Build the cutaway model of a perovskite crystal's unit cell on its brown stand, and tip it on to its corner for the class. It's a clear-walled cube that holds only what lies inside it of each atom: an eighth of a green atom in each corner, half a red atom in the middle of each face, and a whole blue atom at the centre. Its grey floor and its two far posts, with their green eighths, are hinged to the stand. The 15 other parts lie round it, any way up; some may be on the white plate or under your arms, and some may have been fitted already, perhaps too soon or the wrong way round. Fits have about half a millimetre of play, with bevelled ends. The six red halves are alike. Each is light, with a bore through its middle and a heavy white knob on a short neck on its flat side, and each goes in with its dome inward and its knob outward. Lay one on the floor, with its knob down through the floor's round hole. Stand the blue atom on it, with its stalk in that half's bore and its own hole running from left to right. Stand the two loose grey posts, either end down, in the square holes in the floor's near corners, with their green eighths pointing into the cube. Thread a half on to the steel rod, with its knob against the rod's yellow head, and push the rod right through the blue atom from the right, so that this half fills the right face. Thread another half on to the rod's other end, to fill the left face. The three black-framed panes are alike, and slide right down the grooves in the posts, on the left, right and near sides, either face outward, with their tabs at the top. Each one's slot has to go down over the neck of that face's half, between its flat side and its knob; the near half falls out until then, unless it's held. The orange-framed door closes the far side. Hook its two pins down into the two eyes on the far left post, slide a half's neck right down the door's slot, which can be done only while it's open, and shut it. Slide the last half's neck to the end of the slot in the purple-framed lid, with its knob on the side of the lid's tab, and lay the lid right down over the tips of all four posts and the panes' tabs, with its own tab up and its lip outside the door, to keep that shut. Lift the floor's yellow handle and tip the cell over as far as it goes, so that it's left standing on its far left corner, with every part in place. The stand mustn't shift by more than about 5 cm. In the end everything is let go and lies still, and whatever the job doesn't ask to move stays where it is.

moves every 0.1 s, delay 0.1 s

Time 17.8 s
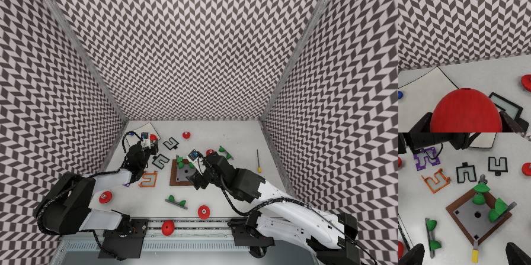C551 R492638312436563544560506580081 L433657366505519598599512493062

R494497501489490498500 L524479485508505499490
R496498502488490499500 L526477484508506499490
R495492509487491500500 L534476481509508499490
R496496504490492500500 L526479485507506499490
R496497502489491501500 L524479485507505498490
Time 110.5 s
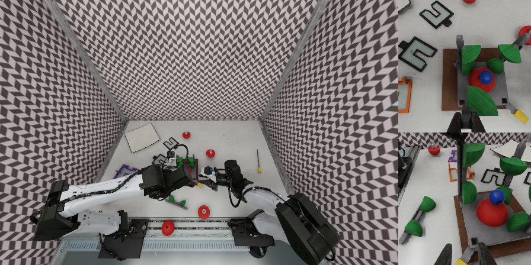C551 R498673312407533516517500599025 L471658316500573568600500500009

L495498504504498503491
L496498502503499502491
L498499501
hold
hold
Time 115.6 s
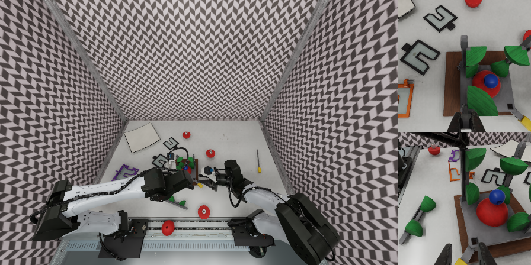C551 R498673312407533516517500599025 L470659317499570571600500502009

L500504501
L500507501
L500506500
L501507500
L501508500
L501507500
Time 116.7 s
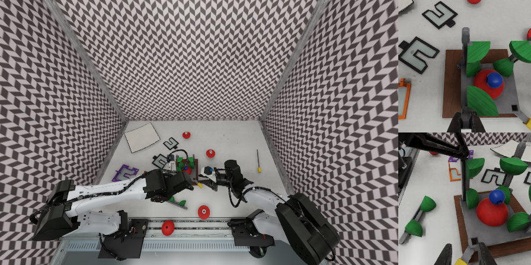C551 R498673312407533516517500599025 L469663317499570571600500502009

L501503500
L501503500
hold
hold
hold
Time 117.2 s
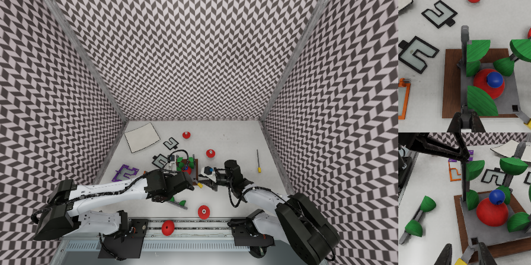C551 R498673312407533516517500599025 L470664317499570571600500502009

L500500500500500500514
L500500500500500500513
L500500500500500500511
hold
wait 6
L501495494500500500511
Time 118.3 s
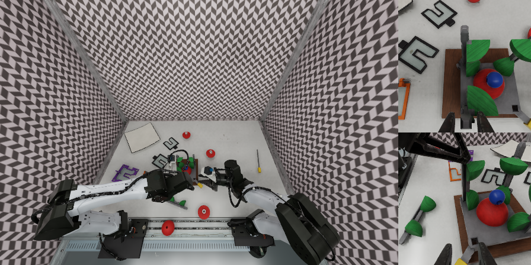C551 R498673312407533516517500599025 L470664317499570571600500502021

L501489488500500500511
L500484484500500500506
L501478482
L499475483
L496474484
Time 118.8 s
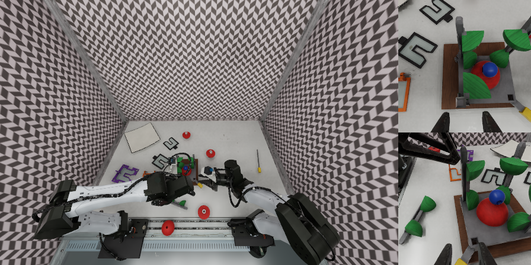C551 R498673312407533516517500599025 L472662312500572570600501499031

R501501501 L492478484500501504500
R502501503 L490481485499504508500
R503502504 L488486485496509513500
R505503506500500499500 L488490483493513516500
R505505506 L488496483490516518500
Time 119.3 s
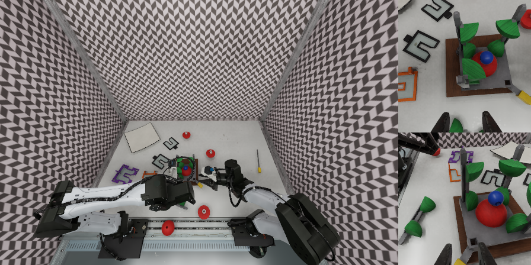C551 R499672313407532516517499599025 L470658306498574567599510493031

R505507504498499498500 L488500483488518519500
R505508503498499497500 L488504484487520520500
R505508503497499497500 L489506485486521519500
R505508503497499498500 L489507487485521519500
R505509502497500498500 L489508487485521518500
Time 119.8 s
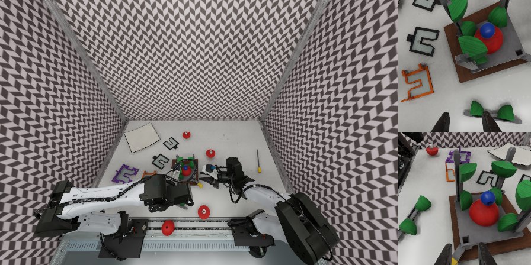C551 R500672315407533517516497599025 L467661301495583556591528468031

R505510501497500498500 L489509489485521517500
R505509501497500498500 L490510489485521516500
R505509502497500498500 L490511489484521516500
R505509503497499498500 L490512488484522516500
R504508502497499499500 L489512487483522515500
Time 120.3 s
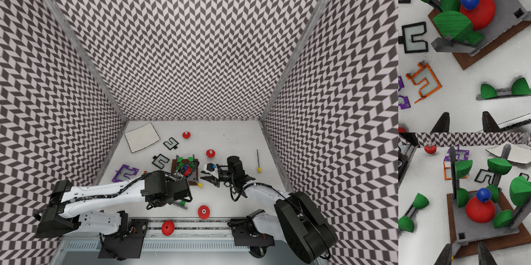C551 R502672317407533517517497599025 L465665299491590543574535443032

R505508502497499499500 L489512487483522514500
R505508501497499499500 L489512487482522512500
R505508502497500499500 L489512487482523512500
R504508501497500499500 L489512486482523511500
R504508501496499499500 L489512485481524511500
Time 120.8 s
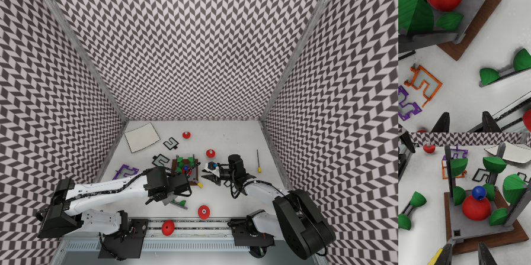C551 R503672318407533517517497599025 L463669296489595529553530420032

R504508501496499499500 L489511484481524509500
R505508502496499499500 L490511484481524508500
R505508501496499499500 L492510484481524507500
R505508501496500499500 L493510484480524506500
R505508500496500499500 L495509484480524504500
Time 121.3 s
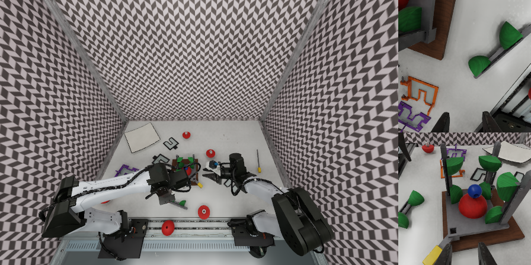C551 R505672320407533517517497599025 L461672294489598515530518406032

R505509500496499499500 L496507484480524503500
R506508501496499499500 L499506484480524501500
R506508501496499499500 L501506485480524500500
R506508501496499499500 L504506487481523498500
R506509500496499499500 L507505489482522497500
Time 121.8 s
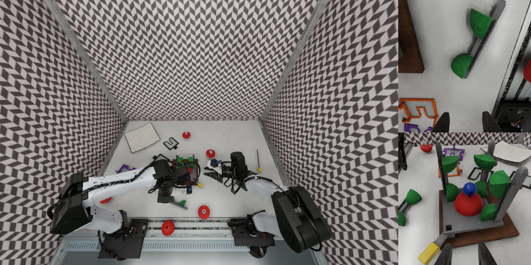C551 R507672322407533517517496599025 L461677291488599496500496400032

R506509501496499500500 L514506491482521495500
R506509500496499500500 L518507493483520494500
R505508499496499500500 L516505494487515494500
R504507499496500500500 L514505495489511495500
R503507499496500500500 L512504495491508496500
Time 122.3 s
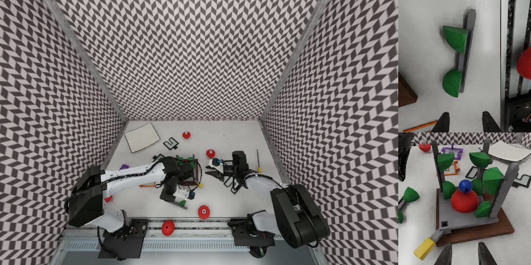C551 R508673324407533517517496598025 L465681290488598483478481404032

R504507499495500500500 L512505497492506496500
R504507499495500500500 L511505496493505497500
R503508499495500500500 L510503497493504497500
R503508498495499499500 L510502497493504497500
R503508499495499499500 L510502497493503498500
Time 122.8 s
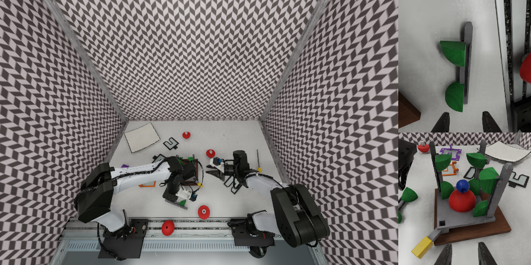C551 R509673324407533518517496598025 L468685291489597479472477407032

R503508499496500500500 L509502496493503498500
R502509497496500500500 L507500496494502498500
R501509496495500500500 L505498495495501498500
R501509496495499500500 L503496495496500498500
R501509496495499500500 L503496495496500499500
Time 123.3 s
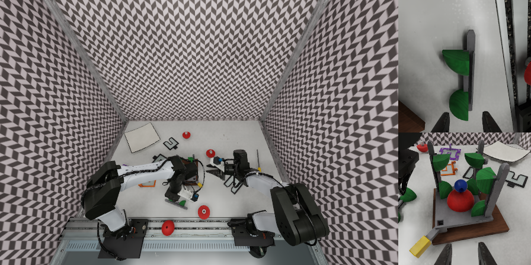C551 R510672325407533518517496598025 L469687291489597477469475408032

R502508496496500500500 L502496495496499499500
R501505496 L502496494496499499500
R501504496 L501496495496499500500
R501503496 L500497496497500500500
R500502497 L499498497
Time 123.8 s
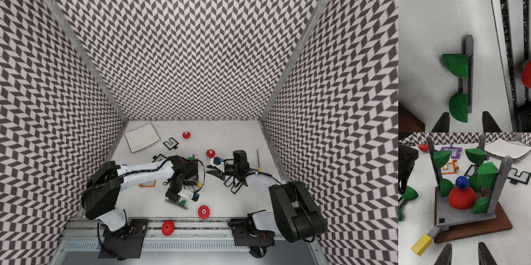C551 R510674325407533517517499599025 L471686291491596475469474409032

L497499497
L497500498
L498500499
hold
hold
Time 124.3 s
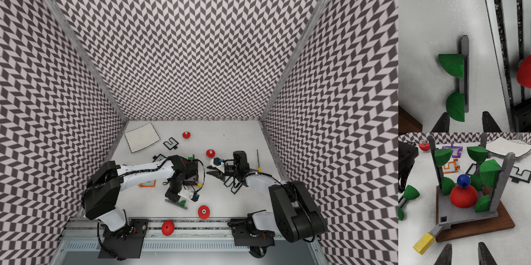C551 R510674324407533516517500599025 L470685290490596474469472409032

hold
L502506500
L503511499501500498500
L502515498
L500518496
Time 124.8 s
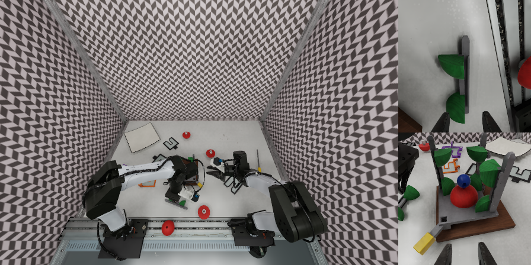C551 R510674324407533516517500598025 L470687290490596473469472409032

L501517497
L502515498
L504510499
L503510498
L502511497
